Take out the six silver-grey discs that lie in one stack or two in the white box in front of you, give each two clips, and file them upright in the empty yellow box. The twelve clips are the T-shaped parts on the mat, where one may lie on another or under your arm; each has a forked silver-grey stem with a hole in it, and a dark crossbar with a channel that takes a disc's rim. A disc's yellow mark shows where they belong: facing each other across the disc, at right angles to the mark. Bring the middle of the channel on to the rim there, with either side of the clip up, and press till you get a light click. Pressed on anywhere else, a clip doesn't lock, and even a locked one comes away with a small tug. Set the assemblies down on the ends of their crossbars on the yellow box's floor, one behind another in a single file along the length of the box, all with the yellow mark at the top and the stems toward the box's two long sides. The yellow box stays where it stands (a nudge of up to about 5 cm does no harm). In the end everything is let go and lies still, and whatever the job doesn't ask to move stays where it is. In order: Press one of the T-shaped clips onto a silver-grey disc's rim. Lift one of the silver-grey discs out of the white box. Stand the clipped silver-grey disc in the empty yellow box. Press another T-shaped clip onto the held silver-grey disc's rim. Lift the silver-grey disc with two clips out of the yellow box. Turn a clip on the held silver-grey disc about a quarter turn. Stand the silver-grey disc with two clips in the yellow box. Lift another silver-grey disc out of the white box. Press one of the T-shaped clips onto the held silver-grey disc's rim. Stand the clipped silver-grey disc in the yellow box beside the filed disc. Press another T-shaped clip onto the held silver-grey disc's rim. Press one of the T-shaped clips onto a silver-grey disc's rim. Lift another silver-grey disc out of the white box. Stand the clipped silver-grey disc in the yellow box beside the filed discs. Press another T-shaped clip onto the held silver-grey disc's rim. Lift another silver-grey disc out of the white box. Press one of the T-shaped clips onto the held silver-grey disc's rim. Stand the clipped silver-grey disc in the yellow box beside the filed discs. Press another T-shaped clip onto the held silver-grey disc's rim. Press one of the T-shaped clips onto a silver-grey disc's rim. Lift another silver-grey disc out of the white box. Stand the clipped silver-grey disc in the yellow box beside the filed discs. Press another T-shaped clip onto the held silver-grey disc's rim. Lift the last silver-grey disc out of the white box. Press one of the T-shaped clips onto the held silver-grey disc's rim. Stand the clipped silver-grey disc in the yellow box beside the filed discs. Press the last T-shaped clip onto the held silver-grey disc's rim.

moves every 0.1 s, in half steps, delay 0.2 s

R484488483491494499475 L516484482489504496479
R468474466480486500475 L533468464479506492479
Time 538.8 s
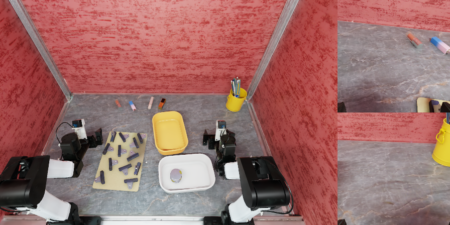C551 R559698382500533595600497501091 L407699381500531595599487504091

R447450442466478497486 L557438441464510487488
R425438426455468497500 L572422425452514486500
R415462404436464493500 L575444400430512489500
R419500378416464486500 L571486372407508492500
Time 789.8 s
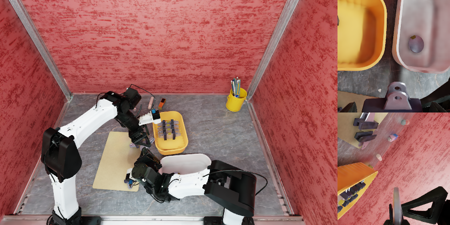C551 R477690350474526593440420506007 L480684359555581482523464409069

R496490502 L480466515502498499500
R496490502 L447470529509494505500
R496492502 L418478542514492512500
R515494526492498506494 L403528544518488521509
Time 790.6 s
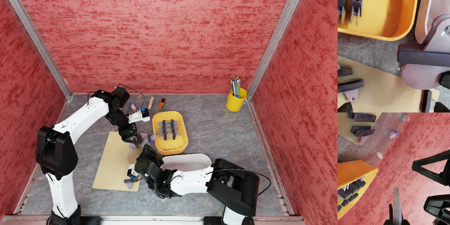C551 R481688356475528593444418509007 L465691365547587488534470411078

R555536568431474527494 L457570577549482523500
R527538536443474524494 L471532574543484514500
R511534515456478519494 L478510560534486507500
R492532491470480511494 L485488546525490502500
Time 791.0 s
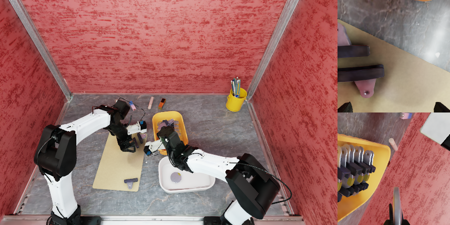C551 R498686376473543586457415530007 L457710368532595499541485410078

R481526482479482507494 L489482531518492501500
R483522481485486504494 L493478520513494501500
R485518485488490503494 L495478513511496500500
R488516488490492502494 L494478511508496499500
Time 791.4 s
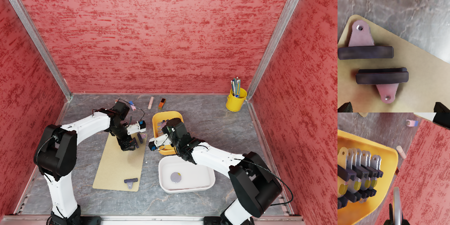C551 R499687377466551579460416537007 L455713373530595509544494410078

R491516489490494502494 L495478509508496499500
R492514491492494501494 L495478509508496499500
R495510493494496501494 L497482508506498499500
R497506497 L498490505
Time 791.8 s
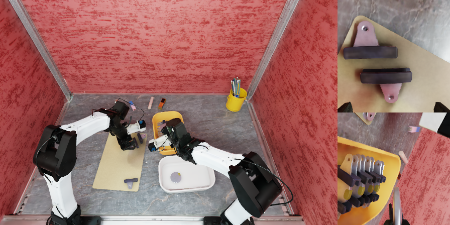C551 R498689376464553577460417539007 L455712374530595511544496410078

R498504501
hold
R501504502
R503506501
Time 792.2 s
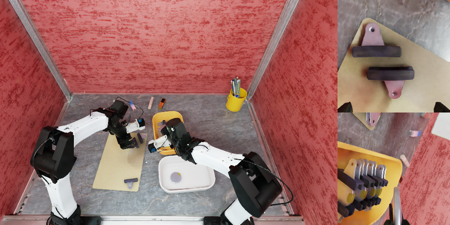C551 R498689375462554575460417540007 L454710374530595513545498411078

R503504501
hold
hold
hold
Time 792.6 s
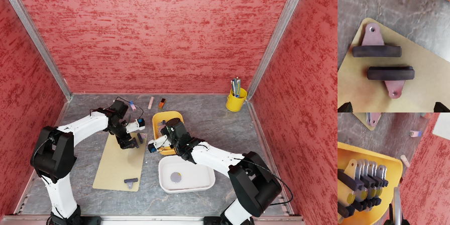C551 R498689375462555575460418540007 L454710374530595513545498411078

hold
L505518502
L510538502
L511552506
L513570505
L512572503
L512564503
L512546502
